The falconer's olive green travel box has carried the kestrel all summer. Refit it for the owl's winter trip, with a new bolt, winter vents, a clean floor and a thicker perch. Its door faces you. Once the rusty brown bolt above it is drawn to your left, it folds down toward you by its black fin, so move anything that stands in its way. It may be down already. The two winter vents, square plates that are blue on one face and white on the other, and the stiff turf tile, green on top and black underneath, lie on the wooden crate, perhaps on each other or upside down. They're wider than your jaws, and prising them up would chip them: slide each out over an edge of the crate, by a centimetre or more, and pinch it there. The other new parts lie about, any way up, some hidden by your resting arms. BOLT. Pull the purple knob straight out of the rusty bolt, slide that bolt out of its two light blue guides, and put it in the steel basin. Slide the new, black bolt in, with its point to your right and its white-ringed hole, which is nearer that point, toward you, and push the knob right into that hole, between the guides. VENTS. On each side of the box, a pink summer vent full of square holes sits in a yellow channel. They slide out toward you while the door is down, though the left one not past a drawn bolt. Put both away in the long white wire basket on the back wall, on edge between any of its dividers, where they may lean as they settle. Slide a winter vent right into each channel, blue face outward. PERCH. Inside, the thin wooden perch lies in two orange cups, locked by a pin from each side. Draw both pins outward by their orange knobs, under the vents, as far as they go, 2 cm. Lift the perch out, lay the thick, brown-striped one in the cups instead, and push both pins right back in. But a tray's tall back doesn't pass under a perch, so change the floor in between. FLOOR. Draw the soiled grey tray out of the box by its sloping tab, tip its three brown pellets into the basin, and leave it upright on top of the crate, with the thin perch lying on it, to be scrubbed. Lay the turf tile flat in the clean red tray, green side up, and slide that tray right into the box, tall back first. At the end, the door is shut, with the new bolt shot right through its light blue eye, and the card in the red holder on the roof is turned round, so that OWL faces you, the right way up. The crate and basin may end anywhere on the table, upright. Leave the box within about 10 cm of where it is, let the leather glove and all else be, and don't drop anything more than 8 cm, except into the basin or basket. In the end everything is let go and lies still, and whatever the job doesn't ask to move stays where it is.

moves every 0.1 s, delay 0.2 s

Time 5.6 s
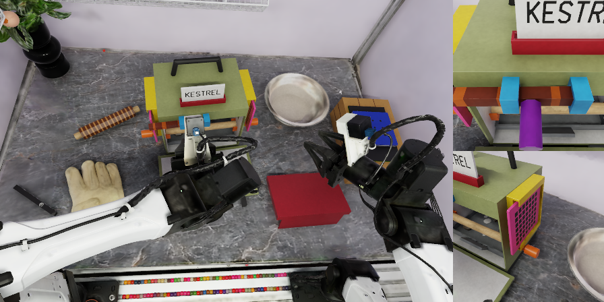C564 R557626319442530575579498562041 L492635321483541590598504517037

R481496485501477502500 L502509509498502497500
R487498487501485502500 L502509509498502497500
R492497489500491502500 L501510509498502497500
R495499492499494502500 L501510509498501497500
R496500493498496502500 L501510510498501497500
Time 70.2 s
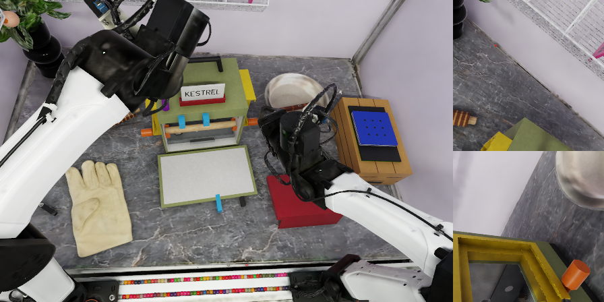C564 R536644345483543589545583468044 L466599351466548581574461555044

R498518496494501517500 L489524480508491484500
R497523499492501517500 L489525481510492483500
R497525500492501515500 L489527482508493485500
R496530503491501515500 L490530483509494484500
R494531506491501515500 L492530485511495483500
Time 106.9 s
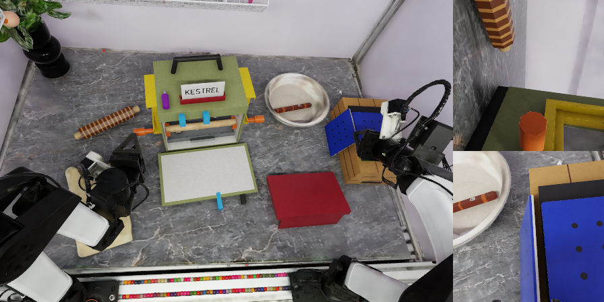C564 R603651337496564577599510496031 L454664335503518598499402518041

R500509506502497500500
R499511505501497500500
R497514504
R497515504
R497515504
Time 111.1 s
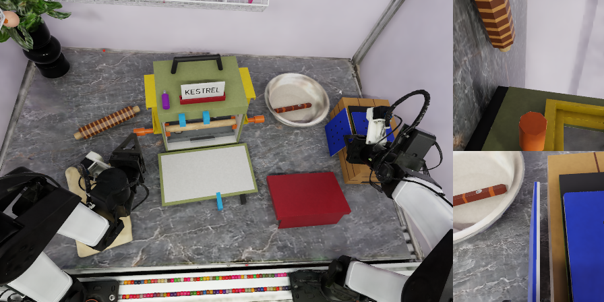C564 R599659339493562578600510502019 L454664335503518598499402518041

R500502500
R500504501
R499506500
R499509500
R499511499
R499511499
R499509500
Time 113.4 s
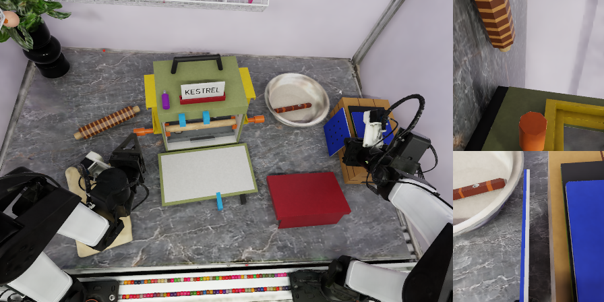C564 R599663339493562578600510502005 L454664335503518598499402518041

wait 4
R498490493498500501497 L494489501499498500500
R495480486497499502497 L487479502498496501500
R492464473497497501497 L478465503497493500500
R491449465499496500497 L474461504496492500500
R485442461501496498497 L466470502490489500500
R481445457500496496497 L459482500484488500500
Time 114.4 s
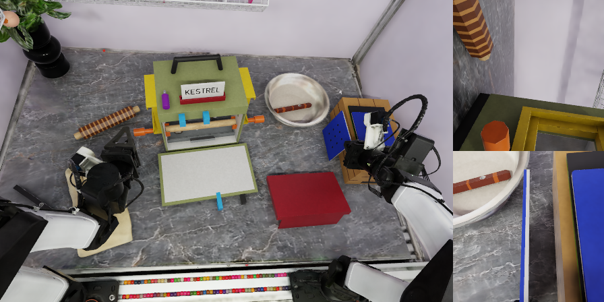C564 R597659334491564576599511502005 L450654336499515599497401515041

R473462458497497498497 L457491497481487500500
R469475461495499500497 L459494496481488500500
R469484466495500500497 L465498495482490500500
R470485468496501500497 L466496494484490500500
R471484470498502499497 L465491494486490500500
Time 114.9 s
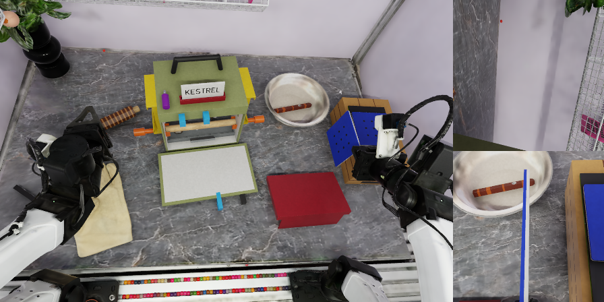C564 R589642321490563577600507507005 L433639338482522596491403521041

R472483472500503498497 L466486495488490499500
R473483473500503498497 L478489495492493499500
R474484474501505498497 L491496495494497499500
R477484477501506498497 L499503494495499499500
R477482480503507498497 L500500496
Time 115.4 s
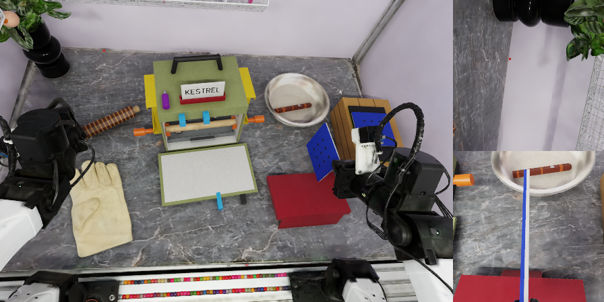C564 R575639311486565575599506513005 L420634338470533589487406531041

R480481483504510497497 L501496497
R482480485505511498497 L501493499
R483480489506512499497 L500492499
R483481494506514499497 L500493500
R482482496507513500497 L500496499
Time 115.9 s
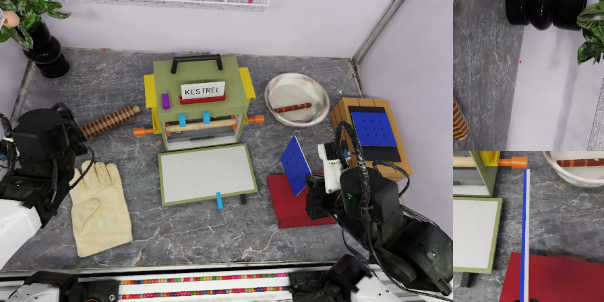C564 R555637300481567572597503523005 L420636336470538587486408536041

R478482498507512501497
R477481500508511502497
R474480500508510503497
R486480503507509504497
R484482503507508504497
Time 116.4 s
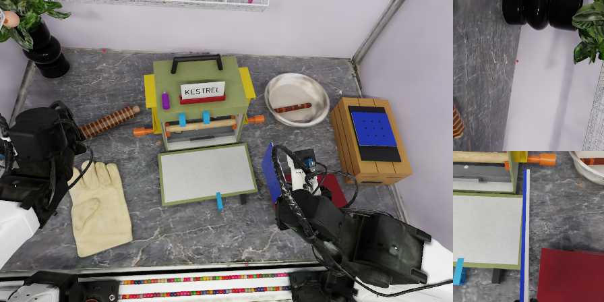C564 R540637295485567573598499521005 L420635336470538588485407535041

R480482502506507504497
R468483500506505503497
R478485501505504503497
R479485502505504503497
R476482503506504503497
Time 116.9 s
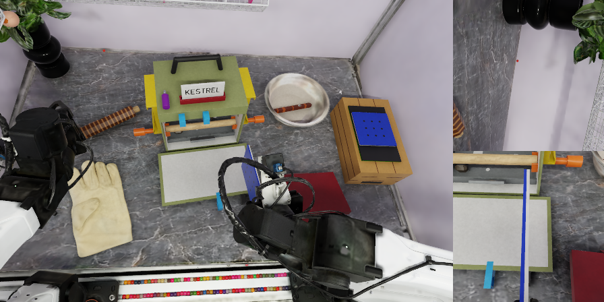C564 R527638293486567573598498520005 L420635336470538588486407535041

R464483501506503502497
R461486501505502501497
R462487503505502501497
R463485505505502502497
R462485506506501501497
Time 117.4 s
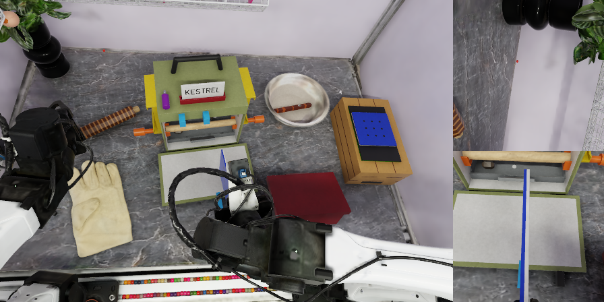C564 R512639290486567573598498521005 L420635336470538588486407535041

R461485506506501501497
R461486507506501501497
R461487509505501500497
R461488512504500499497
R467488512504500499497
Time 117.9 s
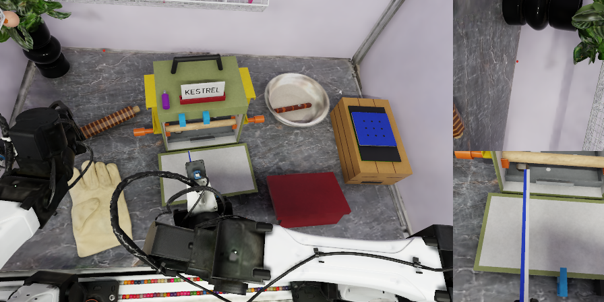C564 R495640290485568572597497523005 L420635336470538588486407535041

R469489516504500498497
R469490519504500498497
R474489525504500499497
R483489528504500500497
R493489531504501500497
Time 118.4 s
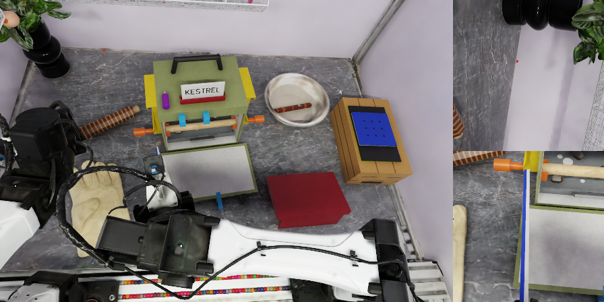C564 R478640292483567573597498525005 L420635336470538588486407535041

R494488530503501500497
R494489528503501500497
R495490526
R498490519
R499490518
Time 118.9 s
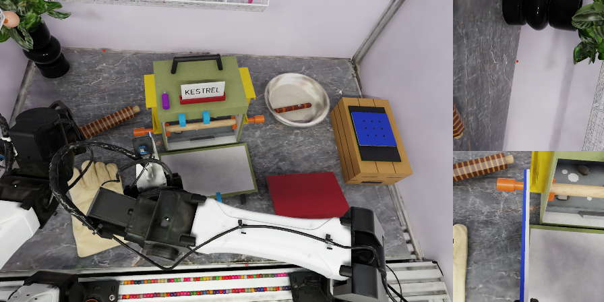C564 R474641301484566573597497524005 L420635336470538588486407535041

R499489516503501501497
R498489517503502501497
R499489516503502501497
R499489515502502501497
R499489515502503501497
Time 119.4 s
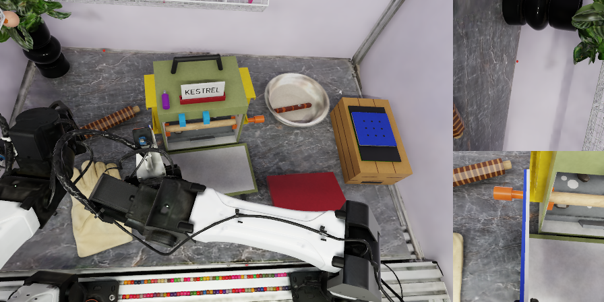C564 R473641306484566574597497524005 L420635336470538588486407535041

R499489516502503501497
R500490515502503500497
R503491511502502500497
R503491509502502500497
R503491507
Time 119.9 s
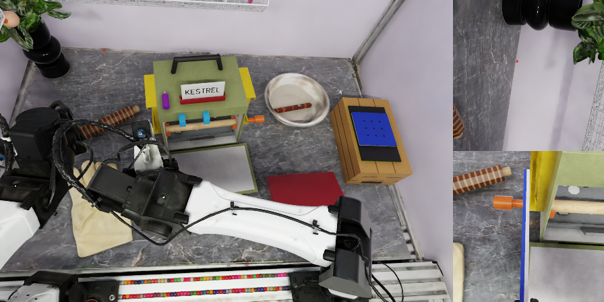C564 R472641309485565574598498522005 L420634336470537588486407535041

R503491507
R503490507
R503490507
R503491506
R503494504
R503497502
R503499501
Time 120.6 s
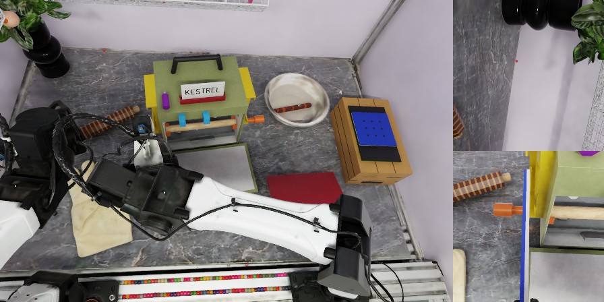C564 R472639311484565575598499521005 L420634336470537588486407535041

R502498501
R502499501
hold
hold
hold
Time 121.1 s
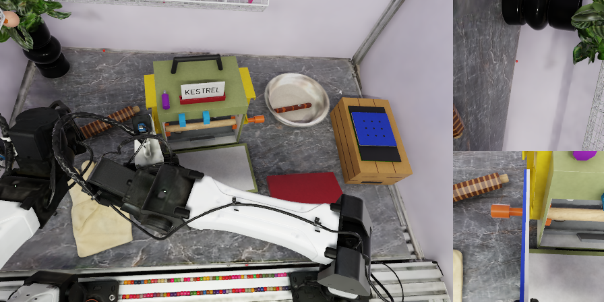C564 R472639311486564575598498521005 L420634336470537588486407535041

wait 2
R500500503501501501497
R499500505502502502497
R499501506502502502497
R497503506502502502497
R497504506501501502497
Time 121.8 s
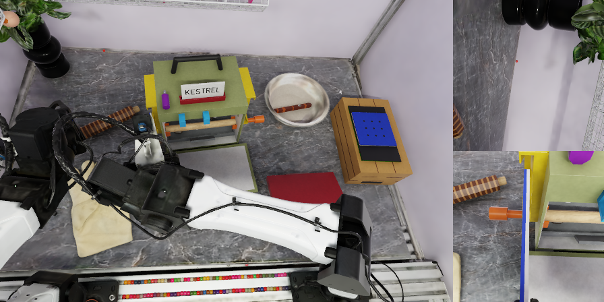C564 R473639312486564576598497520005 L420634336470537588486407535041

R496505506
R497504504
R497503503
R497503501
R497503500
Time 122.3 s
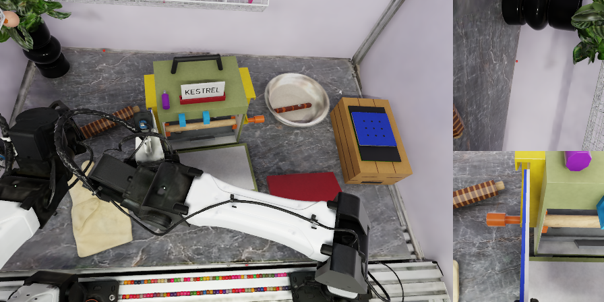C564 R472639314487563577598498518005 L420634336470537588486407535041

R497503500
R497503500
R498503500
R499503500
R500503500
R500503499
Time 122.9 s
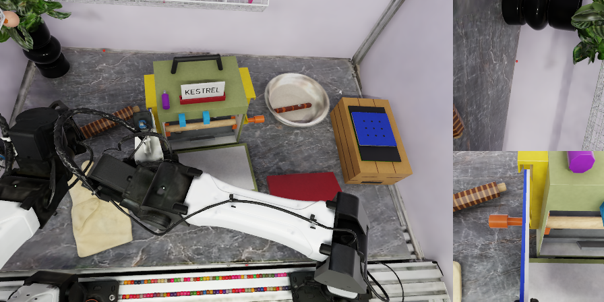C564 R472639314486562577598499518005 L420634336470537588486407535041

R501502499
R500502499
hold
hold
hold
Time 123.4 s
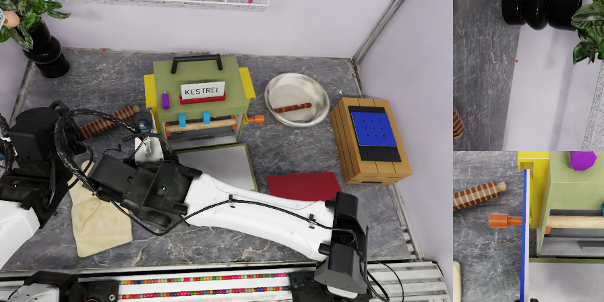C564 R472640314486562577598499518005 L420634336470537588486407535041

hold
R500500501
R499500503
R499500505
R498500506
R497499508500500501497
R497498509
R497497510
R496497512
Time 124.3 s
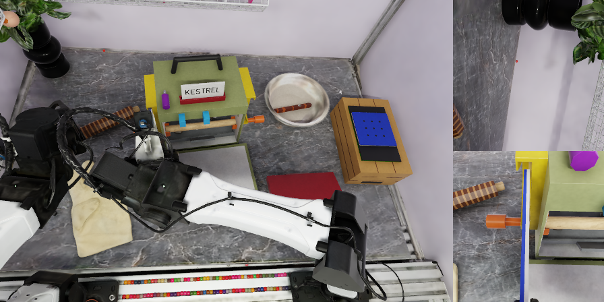C564 R472641315487562577598498518005 L420634336470537588486407535041

R496497515500501503497
R500500500500500500497
R500500500
R501501496
R503501498
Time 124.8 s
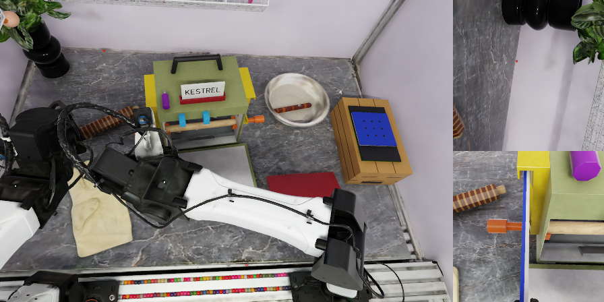C564 R471640316486562577598499519005 L420634336470537588486407535041

R504502493
R505502488499500497497
R506502487499500497497
R504499485499499499497
R503497485501498501497
R504496485
R506495486499497500497
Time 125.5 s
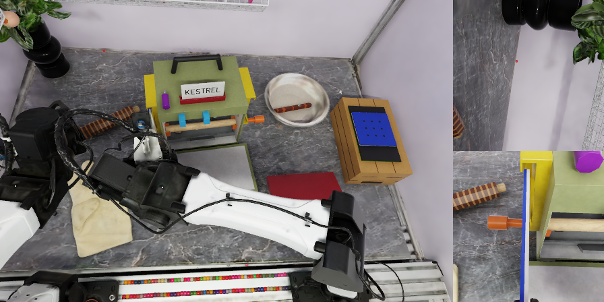C564 R471641315487561578598497519005 L420634336470537588486407535041

R503488493500499502497
R503483499500500504497
R503482500500501504497
R502482500500501504497
R502482498500500504497
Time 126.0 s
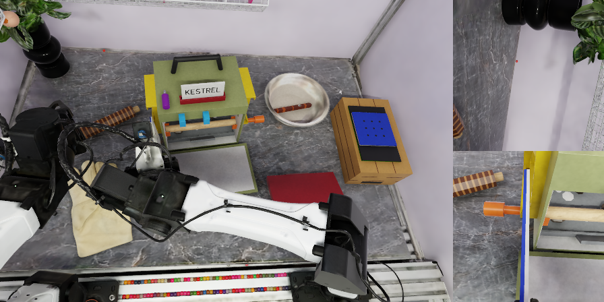C564 R472644312488562577598494520005 L420634336470537588486407535041

R501482498500500505497
R501482498501500505497
R501482498501500505497
R501482498501500504497
R501485499500500504497
R500491500
R500497500
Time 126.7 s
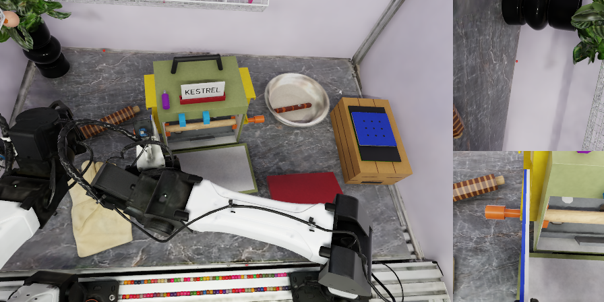C564 R473642312486562578598496520005 L420634336470537588486407535041

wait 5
R499501502
R498501504501501500497
R496502506
R496503507501502500497
R497505507
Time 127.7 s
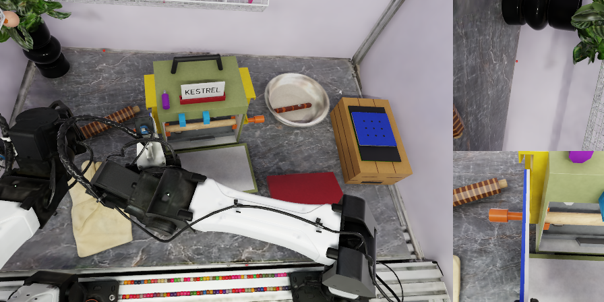C564 R473640312485562577598498521005 L420634336470537588486407535041

R498508506
R498512504500501497497
R499513503500501496497
R499514503500501496497
R499514503500501496497
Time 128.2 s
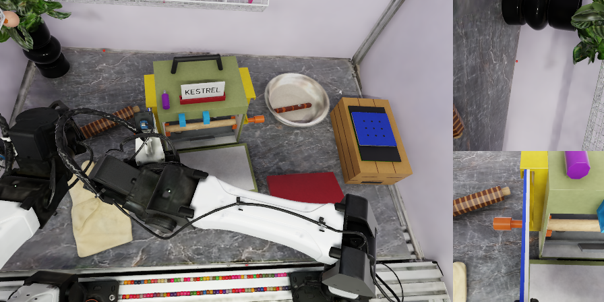C564 R472637313484560578598501520005 L420634336470537588486407535041

R499513503500501497497
R500509502
R500503502
hold
hold
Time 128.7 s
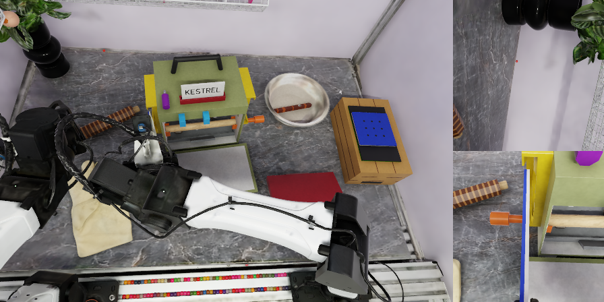C564 R471641313486562577598498520005 L420634336470537588486407535041

hold
hold
hold
hold
R500499501
